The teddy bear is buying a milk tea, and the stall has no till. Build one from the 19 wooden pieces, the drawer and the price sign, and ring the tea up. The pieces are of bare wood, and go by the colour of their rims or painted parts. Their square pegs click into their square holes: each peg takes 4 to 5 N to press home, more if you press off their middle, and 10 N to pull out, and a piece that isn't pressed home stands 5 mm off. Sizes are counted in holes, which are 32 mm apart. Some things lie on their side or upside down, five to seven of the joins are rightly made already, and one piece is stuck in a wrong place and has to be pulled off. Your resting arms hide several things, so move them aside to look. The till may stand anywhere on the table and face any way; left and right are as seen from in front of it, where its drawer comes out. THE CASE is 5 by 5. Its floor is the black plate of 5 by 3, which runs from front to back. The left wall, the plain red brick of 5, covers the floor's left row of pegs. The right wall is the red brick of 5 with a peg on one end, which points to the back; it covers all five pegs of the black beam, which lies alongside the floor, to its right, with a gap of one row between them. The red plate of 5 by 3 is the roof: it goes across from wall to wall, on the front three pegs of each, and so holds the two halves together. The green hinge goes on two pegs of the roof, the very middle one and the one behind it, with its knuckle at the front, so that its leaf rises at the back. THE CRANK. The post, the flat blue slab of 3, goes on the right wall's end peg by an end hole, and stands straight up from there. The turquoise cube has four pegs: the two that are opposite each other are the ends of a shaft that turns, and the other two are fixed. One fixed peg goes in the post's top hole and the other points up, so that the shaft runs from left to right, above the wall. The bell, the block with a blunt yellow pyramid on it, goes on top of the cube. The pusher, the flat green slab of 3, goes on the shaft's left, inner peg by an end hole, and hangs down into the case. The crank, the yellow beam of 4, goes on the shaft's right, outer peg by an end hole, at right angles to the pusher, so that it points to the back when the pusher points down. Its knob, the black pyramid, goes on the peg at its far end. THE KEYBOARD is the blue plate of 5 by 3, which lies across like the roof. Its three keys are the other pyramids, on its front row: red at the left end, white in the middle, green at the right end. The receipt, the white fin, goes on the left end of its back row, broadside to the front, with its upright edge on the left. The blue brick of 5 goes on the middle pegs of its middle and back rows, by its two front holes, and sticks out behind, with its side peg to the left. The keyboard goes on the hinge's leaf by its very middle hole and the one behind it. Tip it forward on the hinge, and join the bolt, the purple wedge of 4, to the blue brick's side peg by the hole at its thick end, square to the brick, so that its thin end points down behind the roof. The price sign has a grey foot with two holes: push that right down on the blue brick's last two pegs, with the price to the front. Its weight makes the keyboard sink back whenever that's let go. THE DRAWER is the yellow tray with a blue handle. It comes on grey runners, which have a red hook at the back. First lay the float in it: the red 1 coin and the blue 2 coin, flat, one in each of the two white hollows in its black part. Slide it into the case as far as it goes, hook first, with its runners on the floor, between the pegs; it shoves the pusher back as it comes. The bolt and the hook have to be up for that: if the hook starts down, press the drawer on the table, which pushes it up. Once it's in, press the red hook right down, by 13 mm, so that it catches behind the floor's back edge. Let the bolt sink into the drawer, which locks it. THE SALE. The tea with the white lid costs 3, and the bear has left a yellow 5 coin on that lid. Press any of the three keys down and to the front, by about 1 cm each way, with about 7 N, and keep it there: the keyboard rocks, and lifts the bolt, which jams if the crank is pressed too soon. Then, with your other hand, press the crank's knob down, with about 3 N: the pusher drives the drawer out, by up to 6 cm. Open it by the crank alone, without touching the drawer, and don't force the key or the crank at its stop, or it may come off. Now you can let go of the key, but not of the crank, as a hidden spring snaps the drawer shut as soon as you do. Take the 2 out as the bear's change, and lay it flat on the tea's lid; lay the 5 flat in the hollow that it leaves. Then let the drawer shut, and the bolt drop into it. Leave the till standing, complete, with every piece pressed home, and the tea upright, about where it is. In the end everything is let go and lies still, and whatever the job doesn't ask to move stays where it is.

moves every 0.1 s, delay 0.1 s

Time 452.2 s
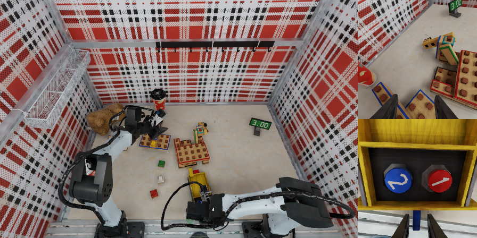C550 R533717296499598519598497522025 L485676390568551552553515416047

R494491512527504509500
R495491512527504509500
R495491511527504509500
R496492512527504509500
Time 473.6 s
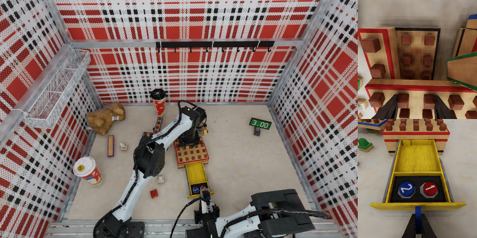C550 R527711314488549586599499515008 L513703374498600499598502518045

R496500507 L494528485491501506490
R496500508 L495528485491501506490
R496500507499500500493 L495528485491501505490
R496500508 L495528485491501506490
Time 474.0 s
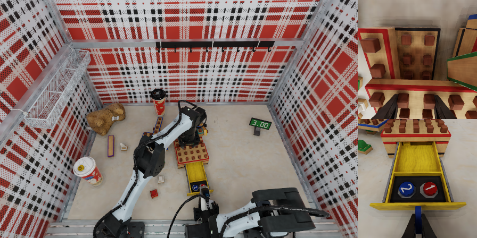C550 R527711316488549586599499514008 L513703374498600499598502518045

R496500508 L495528485491501506490
R497500508 L494528485491501506490
R497501508 L495528485491501506490
R497501509 L494528485491501506490
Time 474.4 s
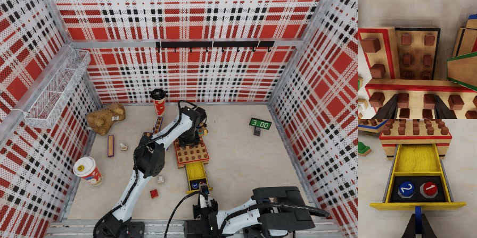C550 R526711318488549586599499514008 L513703374498600499598502518045

R497501509 L495528485491500506490
R497501509 L494528485491500506490
R498501509 L495528485491500506490
R498501509 L494528485491500506490
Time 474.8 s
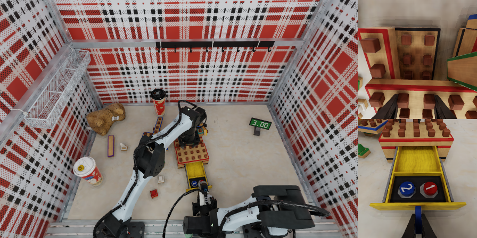C550 R526711321488549586599499514008 L513703374498600499598502518045

R498501509 L494528485491500506490
R498501510 L494528485491500506490
R498501510 L494528485491500506490
R497501510 L494528485491500506490
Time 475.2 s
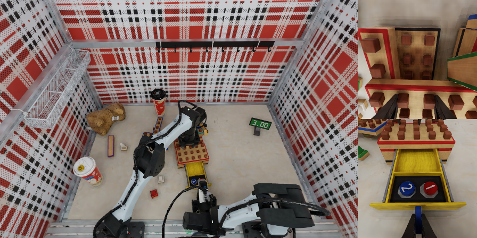C550 R526711323488549586599499514008 L513703374498600499598502518045

R497501510 L494528484491500506490
R497501509 L494528484491500506490
R497502509 L494528484491500506490
R497502510 L494528484491500506490
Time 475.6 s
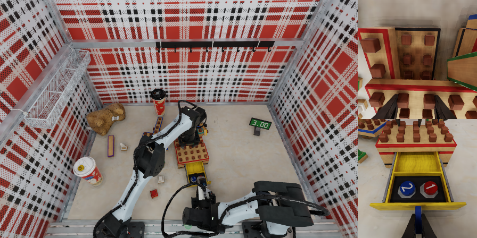C550 R525710326488550586599499514008 L513703374498600499598502518045

R497502509 L494528484491500506490
R497501510 L494528484491500506490
R497502510 L494528484491500506490
R497502510 L494528484491500506490
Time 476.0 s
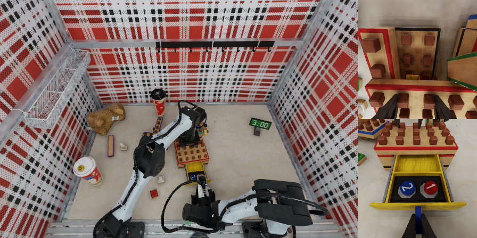C550 R525710328488550586599499514008 L513703374498600499598502518045

R497502511 L494528484491500506490
R497502511 L494527484491500506490
R497502510 L494528484491500506490
R496502511 L494527484491500506490
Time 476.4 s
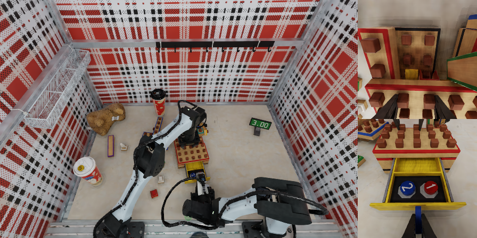C550 R525710330488550586599498515008 L513703375499600499598502518045

R495502513 L493527483491500506490
R500500500 L493527482490500507490
R500500500 L493527482490500507490
L493527482490500507490
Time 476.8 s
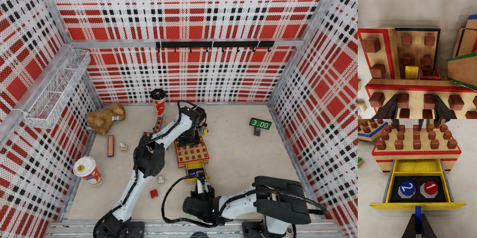C550 R525710332488550586599499515008 L513703375499600499598501518045

L493527482490500507490
L493527482490500507490
R500500500 L493527482490500507490
L493527482490500507490
L493527482490500507490
L493527482490500507490
L493527482490500507490
L493527482490500507490
L493527482490500507490
L493527482490500507490
L493527482490500507490
L493527482490500507490
L493527482490500507490
R501504502500499501514 L493527482490500507490
R501508504500497501508 L493527482490500507490
R499508505499497501506 L493527482490500507490
R492507506497496502500 L493527482490500507490
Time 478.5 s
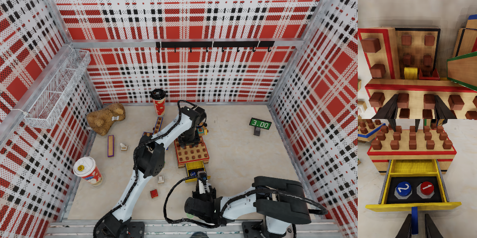C550 R527711332489548587599498514017 L513703375499600499598501518045

R488506509497496502500 L493527482490500507490
R487507512496496501500 L493527482490500507490
R487509514495495501500 L493527482490500507490
R487509516495496501500 L493527482490500507490
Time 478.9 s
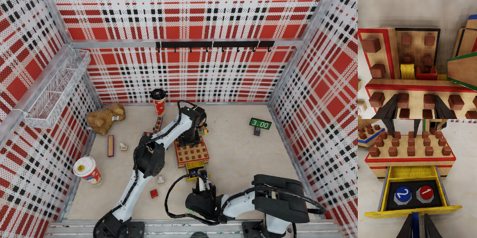C550 R527710336488547588599498514016 L513703375499600499598501518045

R487509518495496501500 L493527482490500507490
R487509519496496500500 L493527482490500507490
R487509520496496500500 L493527482490500507490
R487509519496496500500 L493527482490500507490
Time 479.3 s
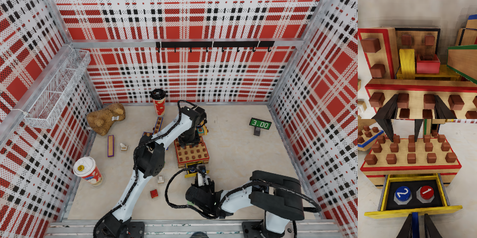C550 R525710341488547588599499514016 L513703375499600499598501518045

R487509519495496501500 L493527482490500507490
R487508520495496501500 L493527481490501507490
R487508520496496501500 L493527481490501507490
R488509520496496500500 L493527482490501507490
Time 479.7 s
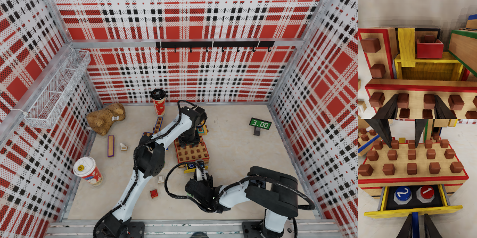C550 R524710347488547587599499514016 L513703375499600499598501518045

R488508519496496501500 L493527481490501507490
R488508517496495501500 L493527481490501507490
R489508515496495501500 L493527481490501507490
R490507512497496501500 L493527481490501507490
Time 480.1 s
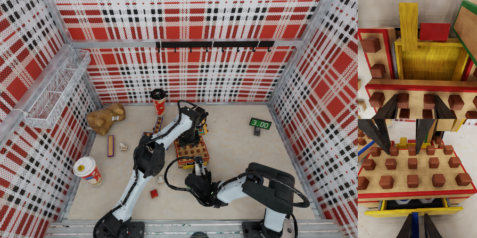C550 R523710351488548587599499514016 L513703375499600499598501518045

R490506510498497502500 L493527481490501507490
R490505509498498503500 L493527481490501507490
R490503509498498503500 L493527481490501507490
R491503508498498503500 L493527481490501507490
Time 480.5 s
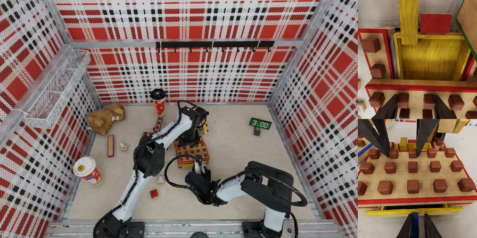C550 R523710353488548587599499514016 L513703375499600499598501518045

R491503507498498503500 L493527481490501507490
R491506504497497502500 L493527481490501507490
R491508502497496501500 L493527481490501507490
R491508502497496501500 L493527481490501507490
R491508503497497501500 L493527481490501507490
R491508503497497501500 L493527481490501507490
R491508503497497502500 L493527481490501507490
R491508503497497501500 L493527481490501507490
R491508503497497501500 L493527481490501507490
R491508503497497501500 L493527481490501507490
R491508503497497502500 L493527481490501507490
R491508503497497502500 L493527481490501507490
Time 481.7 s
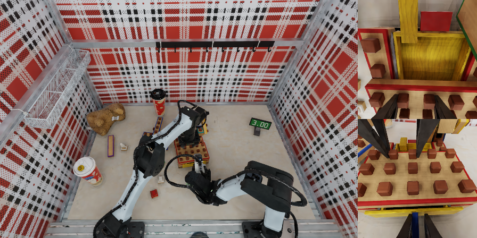C550 R523710354488548587599498514016 L513703375499600499598501518045

R492506502497497502500 L493527481490501507490
R492505501497496502500 L493527482490501507490
R492505501497496502500 L493527481490501507490
R492504501497496502500 L493527481490501507490
R492504501497497502500 L493527481490501507490
R492505501497497502500 L493527481490501507490
R492504501497497502500 L493527481490501507490
R492504501497497502500 L493527481490501507490
R492504501497497502500 L493527481490501507490
R492504501497497502500 L493527481490501507490
R492504501497497502500 L493527481490501507490
R492504501497497502500 L493527481490501507490
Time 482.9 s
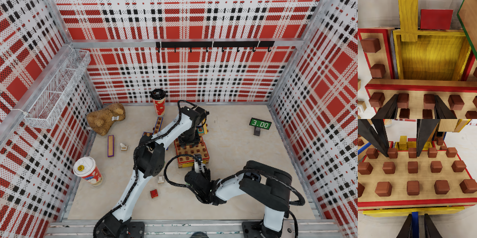C550 R523711354488548587599498514016 L514703375499600499598501518045

R492504500498497502500 L493527481490501507490
R493502500498497502500 L493527481490501507490
R494501501499498502500 L493527481490501507490
R494500501499498502500 L493527481490501507490
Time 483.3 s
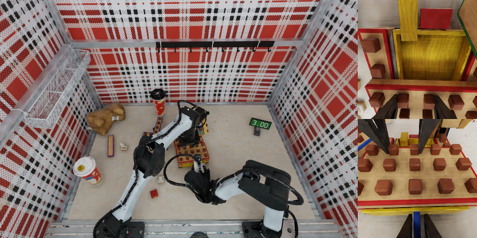C550 R522712354487550586599498516016 L513703375499600499598501518045

R494499501 L493527481490501507490
R495499501 L493527481490501507490
R495499501 L494519486493500505490
R495499501 L496512491495500503490
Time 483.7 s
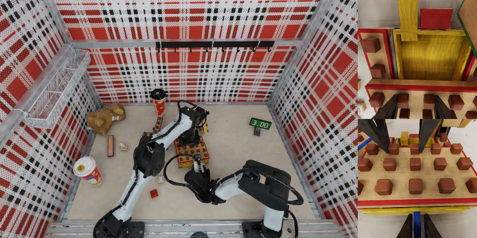C550 R522712354487550586599498516016 L513703375499600499598501518045

R495499501 L498505495497500502490
R495499501 L499498500500500500490
R495499501 L499498499
R495498500 L499498499
R495498500 L499498499
R495498500 L499498499
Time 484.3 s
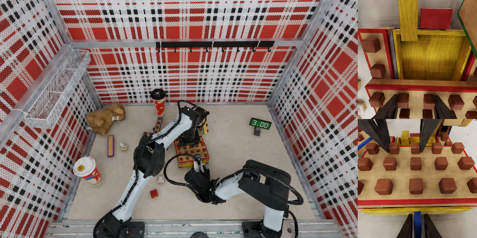C550 R522713354487551585599499516016 L514703375499600499598501518045

R496498500 L499498499
R496498500 L499498499
R496498500 L499498499
R496498500 L499498499
R496498501 L499499499
R496498500
R496497501 L499498499
R496497501
R496497501 L499499499
R496497500 L499498499
R496497500
R496497501
R497497501
R496497501
R496497500
R496497500
R496497501
R497497501
R497497501
R496497500
R496497500
R496497500 L499499499500500500514
R496497500 L499499499500500500513
R497497500 L500499499500500500510
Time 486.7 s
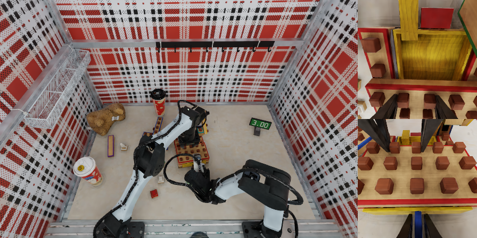C550 R522713354486551585599499517016 L513703374498600498598502518057

R497497500 L502499502
R497497500 L502499502
R497497500 L502499502
R497497500 L503488504502500498500
R497497500 L503477505504500497500
R497497500 L505461510507500492500
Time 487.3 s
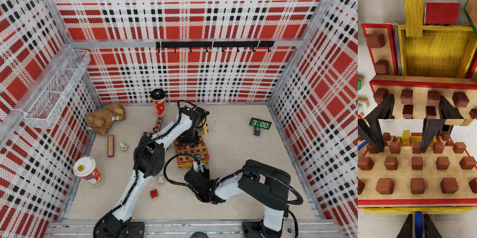C550 R521713354486551585599499517016 L513701374498600498598502518057

R498498500 L506452513508500488500
R499498500 L507446521509499481500
L509443530511499475500
L506456539510500472500
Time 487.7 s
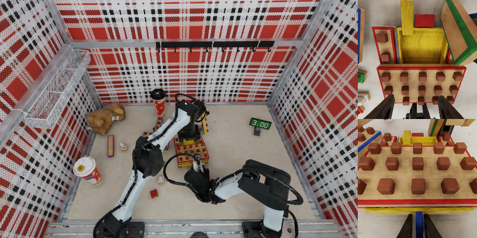C550 R521713354486551585599499517016 L514690376507600502598492518057

L507469545509501471500
R499498500 L510493546508503473500
L513510546507504475500
L514524543505505477500
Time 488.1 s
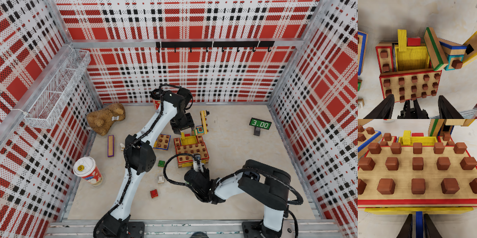C550 R521713354486551585599499517016 L511684387531595506593469521057

L515517534505504482500
L515524529505504486500
L513532523504504490500
L511536521504503492500
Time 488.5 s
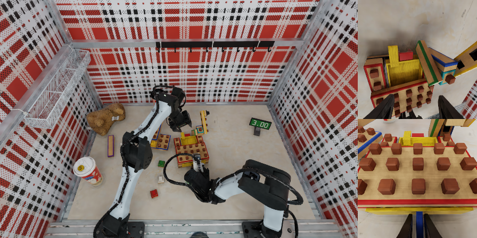C550 R521712354485551585599500517016 L512688393541591507589458519057

L509532521504502492500
L507526523505501492500
L506523521506501493500
L506522518505501495500
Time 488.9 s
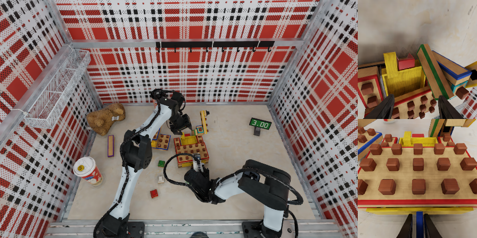C550 R521712354485551585599500517016 L513696394545589505587455519057

L506520515505501496500
L507516515505501495500
L506518514505501496500
L506517513504501496500
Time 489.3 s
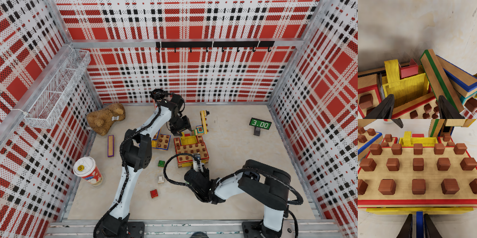C550 R521712354485551585599500517016 L513700395545589505587455518057

L506514514505501496500
L506511513505501496500
L505511512504501496500
L505509512504501496500
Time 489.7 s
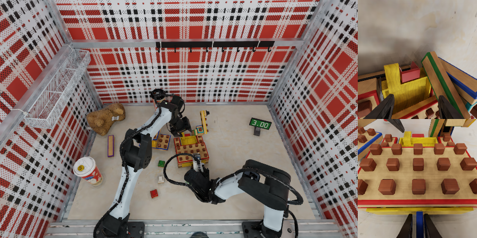C550 R521712354485551585599500517016 L513701395545589506587454518057

L505507512504501496500
L505508512504501496500
L505508512504501496500
L505508512504501496500
L505508512504501496500
L505508511504501496500
L504508510503501497500
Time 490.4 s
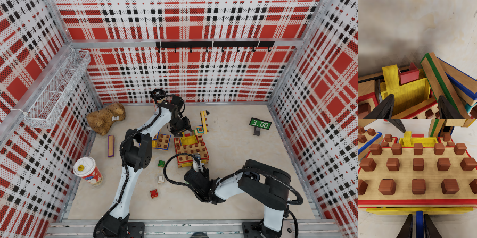C550 R521712354485551585599500517016 L513701396547588506587453517057

L502507508
L502506508
L502504508
L502503508
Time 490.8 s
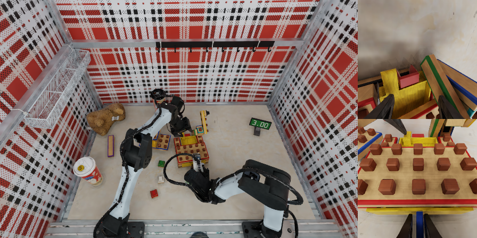C550 R521712354485551585599500517016 L514702396547588506586452517057

L502502508503500498500
L502502508503500498500
L502502508503500498500
L502502507
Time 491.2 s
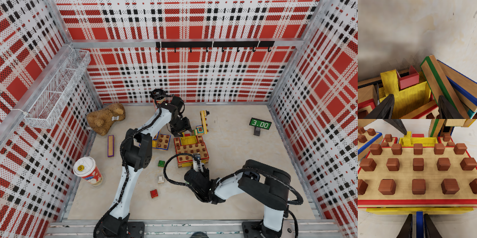C550 R521712354485551585599500517016 L514703396548588507586452516057

L502503506
L501503505
L501503504
L501502504
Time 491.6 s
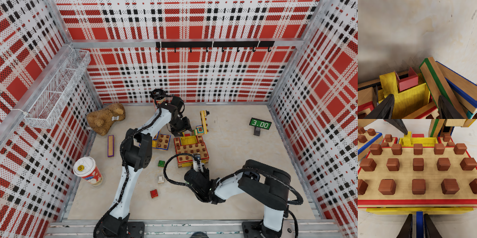C550 R521712354485550585599500517016 L514703397548587507586451516057

L501502504
L501502504
L501502504
L501502503
L500503502500500500460
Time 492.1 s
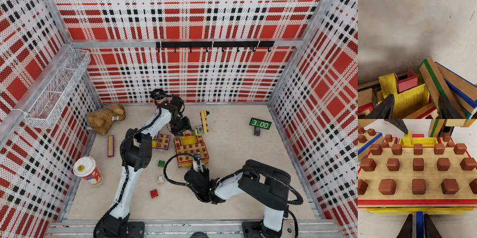C550 R521712354485550585599500517016 L514702398549587508586450515057

L500503501500500500460
L500502501500500500462
L501501501500500500482
L500501500500500500496
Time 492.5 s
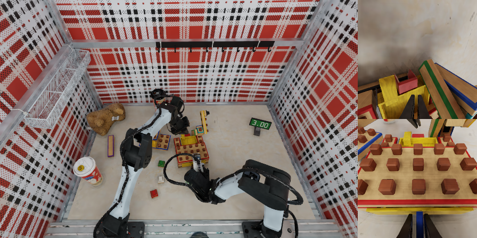C550 R521712354485550585599500517016 L514703398549587509586450515002

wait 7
L500502501
L500503502
L500505502
L500507503
L500505503
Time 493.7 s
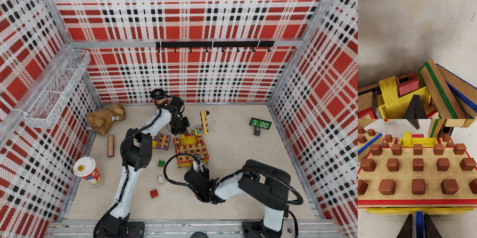C550 R521712354485550585599500517016 L514704398549587508586451515000

L500503502
L500501502
hold
hold
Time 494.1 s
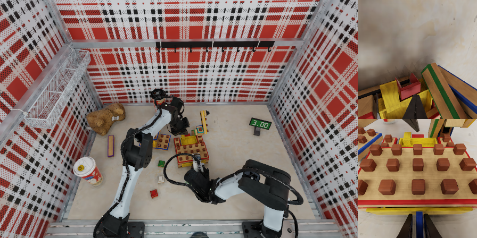C550 R521712354485550585599500517016 L514705398549587508586451515000

L500502501
L500505501
L500508501
L500510501
L500507501
L500508501
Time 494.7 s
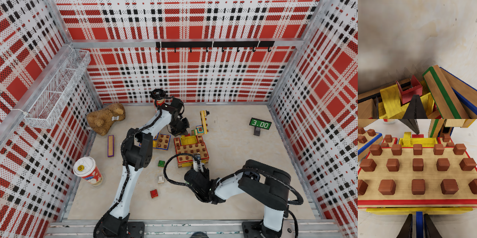C550 R521712354485550585599500517016 L514707399549587508586450515000

L500508501
L500508500
L500509500
L498510499499501501500
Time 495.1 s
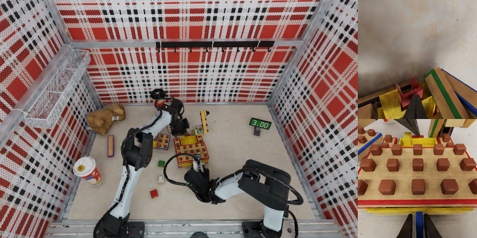C550 R521712354485550585599500517016 L514708399550586509585450515000

L498512498498501502500
L497514497497500503500
L496515496497500503500
L496514495497500503500
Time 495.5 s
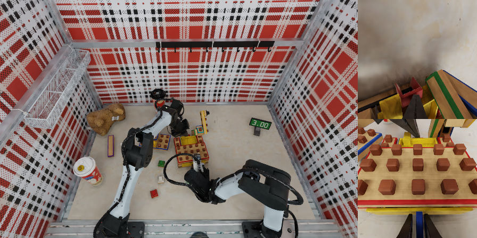C550 R521712354485550585599500517016 L514710399550586508585450515000

L495514494497500504500
L494516493496499504500
L494517492495499504500
L493519491495499505500
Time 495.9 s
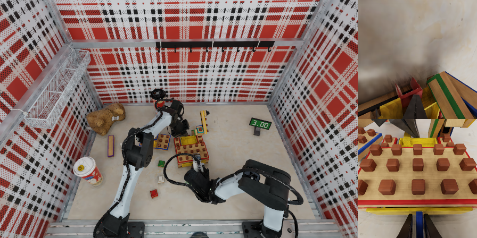C550 R521712354485550585599500517016 L514710399550586508585449514000

L492521490494499506500
L491524489493499506500
L491525488493499507500
L491527487493499507500
L490530486492499508500
L490532485491499508500
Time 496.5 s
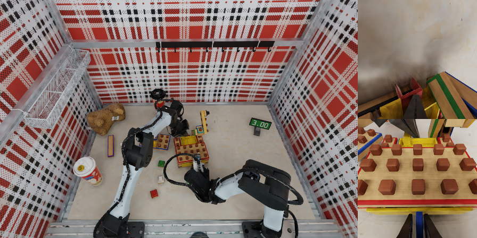C550 R521712354485550585599500517016 L514711399551586508585449514000

L489533484491499509500
L489536484491499509500
L488538483490499509500
L487541482490499510500
L487542481490499510500
L486544480489499511500
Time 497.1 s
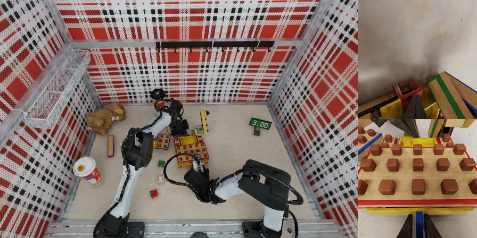C550 R521712354485550585599500517016 L514711399552585508584448515000

L500500500500500500500
L500500500500500500500
L500502498
L500503497
L500502498
L500501499500500500500
L500500500
hold
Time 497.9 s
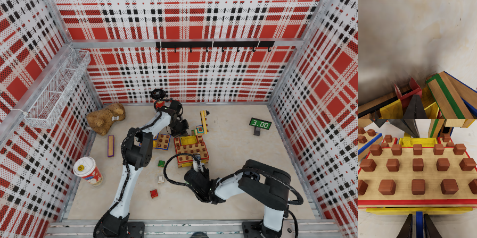C550 R521712354485550585599500517016 L514710399553585507583447515000

hold
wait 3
R500501500500500500508
R500501500500500500508
R500500500500500500505
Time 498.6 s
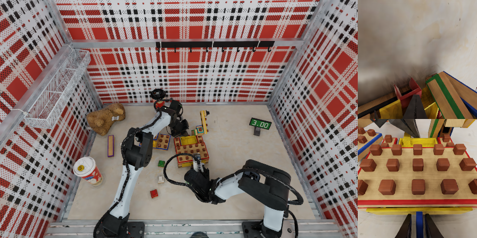C550 R521712354485550585599500517023 L515710399553584507583446515000

hold
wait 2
R500496493 L500490500
R501492486 L500481500
R504488476 L491469502505501503500
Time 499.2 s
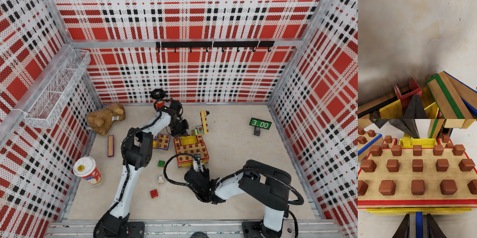C550 R521711354485550586599500517023 L514710399553585507583447515000

R506489468 L482460505510502506500
R509495473498501498500 L480463504510502506500
R512503471497502497500 L471455505515503508500
R515509469497503496500 L465452505519503510500
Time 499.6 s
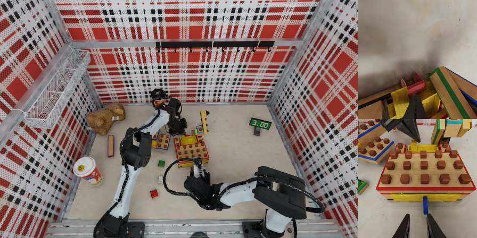C550 R520704346482548586598503519023 L511706399549587509586451511000

R514511471497502496500 L469459504517503509500
R514512476498503496500 L467460506520504511500
R514512481499504497500 L465463507521505512500
R513511485499503497500 L469469505518504511500
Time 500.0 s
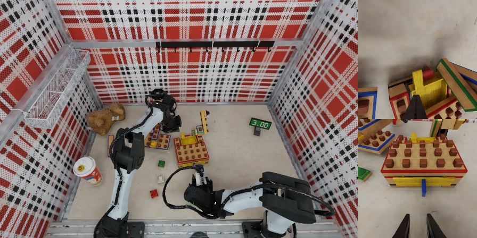C550 R522705337483549585598502519023 L501699398540590517591459503000

R510510490499502497500 L466465507520503512500
R509507496499502497500 L463463507522504513500
R507505498 L468467504519503512500
R506505498 L465465504520503513500
